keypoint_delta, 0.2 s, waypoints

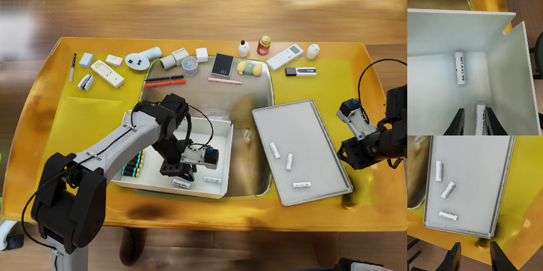R 351 653 273, -12 95 27, 92 1 39, 36. L -33 757 252, 43 86 -29, -24 -20 -95, 26. Camera 818, 0 90 44, 100 0 0

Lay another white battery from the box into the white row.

R500500500496500498504500502 L480503504503495492508497500
